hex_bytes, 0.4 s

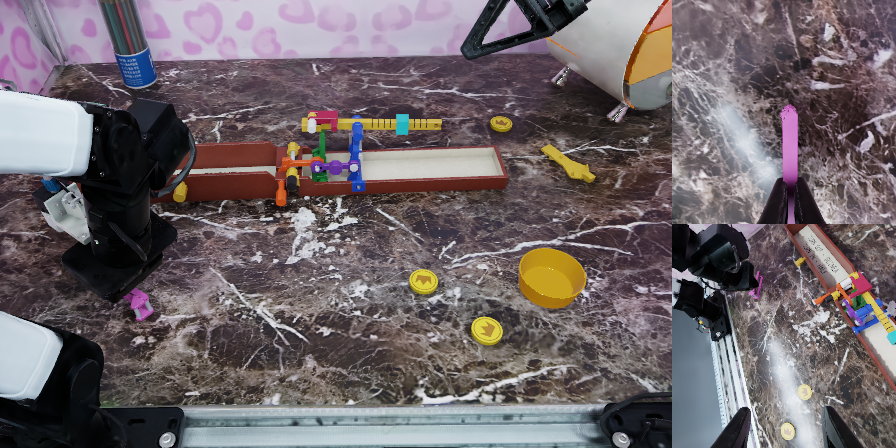R 130 264 490, -75 66 -4, 33 44 84, 44. L -255 509 401, -28 95 16, 54 2 84, 7. Camera 540, -2 72 70, 100 2 0

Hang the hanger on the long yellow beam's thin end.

8068019138117EF7FD7D984B8435CE79184C830FE0
